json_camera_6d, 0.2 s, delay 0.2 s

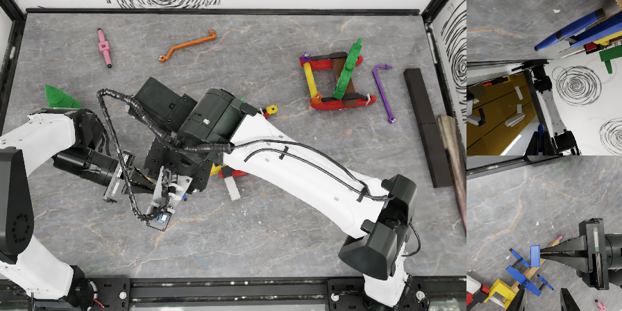R -118 45 669, -42 42 81, -88 -40 -25, 31. L -154 69 759, 89 38 25, 38 -92 4, 4. Camera 853, 2 -36 -93
{"right": {"position": [-0.118, 0.045, 0.669], "rotation": [-0.216, 0.816, -0.536, -0.882, -0.398, -0.251], "gripper": 0.031}, "left": {"position": [-0.154, 0.069, 0.759], "rotation": [-0.250, -0.062, 0.966, 0.382, -0.923, 0.040], "gripper": 0.004}}

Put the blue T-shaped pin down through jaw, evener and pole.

{"right": {"position": [-0.117, 0.049, 0.684], "rotation": [-0.212, 0.820, -0.532, -0.897, -0.379, -0.226], "gripper": 0.030}, "left": {"position": [-0.150, 0.064, 0.753], "rotation": [-0.234, -0.039, 0.972, 0.358, -0.932, 0.049], "gripper": 0.000}}
